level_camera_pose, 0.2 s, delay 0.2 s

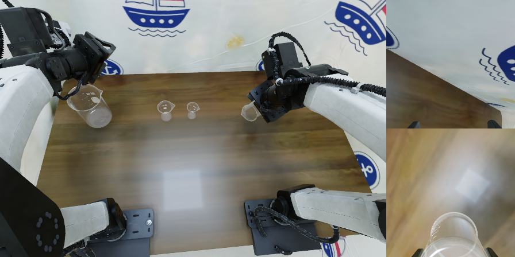R 233 501 326, 7 92 38, 59 27 -76, 51. L -213 392 401, 33 53 78, 60 -76 25, 59. Camera 607, 4 90 44, 100 -5 0
R558625331507592538559527424051 L447598350533553578560424525059

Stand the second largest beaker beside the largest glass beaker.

R546619332471581551559557443010 L465594349559525577532406505069
